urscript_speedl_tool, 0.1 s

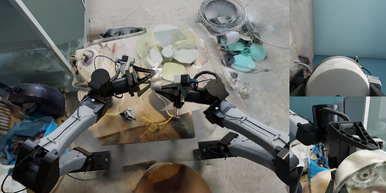R 39 624 238, -99 -5 14, 14 4 99, 8. L 15 622 282, 96 4 27, 3 -100 5, 81. Camera 894, -1 95 32, 100 2 0

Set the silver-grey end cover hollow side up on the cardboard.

speedl(in_tool([-0.004, 0.006, -0.001, 0.00, 0.00, 0.00]), a=5) # right
rq_move(255) # right
speedl(in_tool([0.013, 0.000, -0.006, -0.01, 0.06, -0.01]), a=5) # left
rq_move(0) # left
